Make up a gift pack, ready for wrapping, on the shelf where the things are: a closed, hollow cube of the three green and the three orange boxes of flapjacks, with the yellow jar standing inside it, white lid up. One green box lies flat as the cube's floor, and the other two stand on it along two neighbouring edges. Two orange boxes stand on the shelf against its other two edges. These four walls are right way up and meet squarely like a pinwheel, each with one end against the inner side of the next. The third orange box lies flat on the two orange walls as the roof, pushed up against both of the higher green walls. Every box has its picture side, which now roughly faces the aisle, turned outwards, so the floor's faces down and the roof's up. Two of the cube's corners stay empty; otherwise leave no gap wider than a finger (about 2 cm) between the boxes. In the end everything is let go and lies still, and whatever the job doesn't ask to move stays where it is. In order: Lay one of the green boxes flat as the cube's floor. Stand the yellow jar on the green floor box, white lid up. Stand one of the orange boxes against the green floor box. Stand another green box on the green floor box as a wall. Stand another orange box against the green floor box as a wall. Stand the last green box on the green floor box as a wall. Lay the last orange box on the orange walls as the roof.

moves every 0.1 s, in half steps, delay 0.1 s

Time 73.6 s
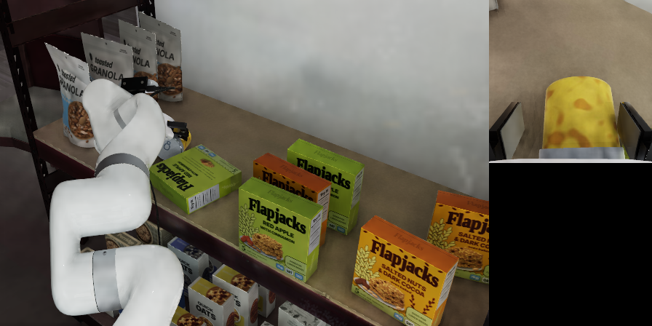C536 R457680538535569563407521529088

R496506501
R500508500
R500508500
R502506499
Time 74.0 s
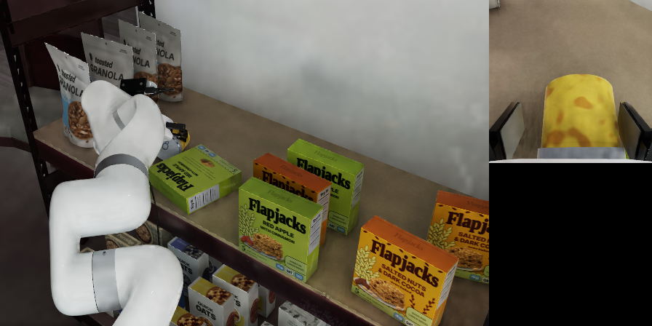C536 R456681538535569563407521529088

R502504499
R502504499
R502504499
R502504499
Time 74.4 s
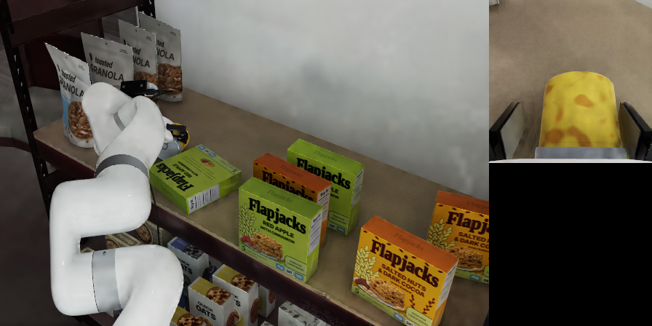C536 R457682538535569563407521529088

R502504499
hold
R502502499
R504504499
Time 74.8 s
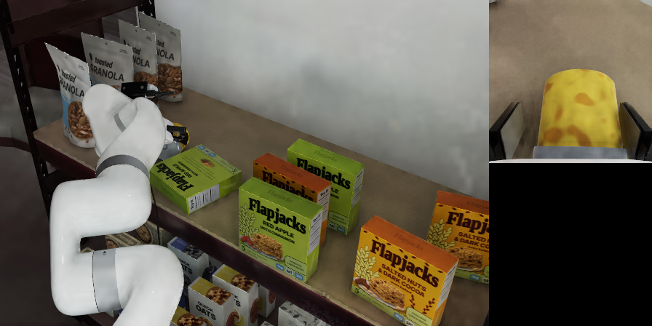C536 R457683538535569563407521529088

R504504499
R502504499
R503502501
R503500501500500500460
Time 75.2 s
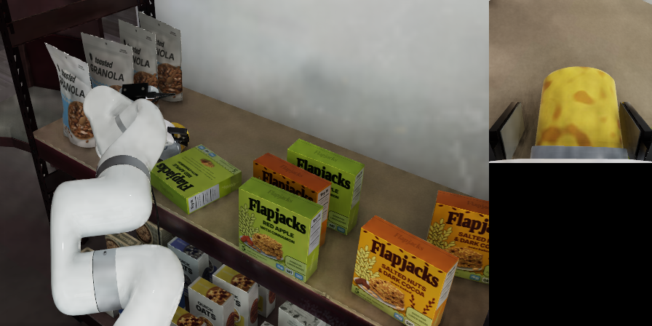C536 R457684538535569563407521529088

R500500500500500500460
R500500500500500500460
R500500500500500500460
R500500500500500500460
